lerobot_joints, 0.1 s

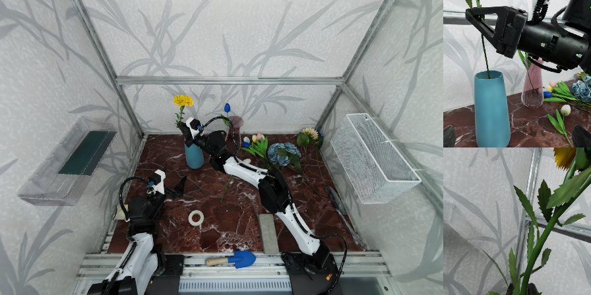R joints 46 143 123 40 -10 -6, 473 226 343, 52 79 33, 80 -59 15, 4. L joints 7 48 7 49 34 -4, 290 243 240, 88 -46 11, -46 -89 0, 94. Camera -104 56 882, 64 -1 -77, -1 -100 0
{"right_j1.pos": 46.2, "right_j2.pos": 143.1, "right_j3.pos": 123.2, "right_j4.pos": 40.4, "right_j5.pos": -10.2, "right_j6.pos": -5.6, "right_grip.pos": 5, "left_j1.pos": 7.5, "left_j2.pos": 48.1, "left_j3.pos": 7.0, "left_j4.pos": 48.6, "left_j5.pos": 33.5, "left_j6.pos": -4.3, "left_grip.pos": 100}

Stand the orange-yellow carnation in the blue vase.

{"right_j1.pos": 45.5, "right_j2.pos": 145.8, "right_j3.pos": 123.2, "right_j4.pos": 38.9, "right_j5.pos": -9.1, "right_j6.pos": -5.9, "right_grip.pos": 0, "left_j1.pos": 7.5, "left_j2.pos": 48.1, "left_j3.pos": 7.0, "left_j4.pos": 48.6, "left_j5.pos": 33.5, "left_j6.pos": -4.3, "left_grip.pos": 100}
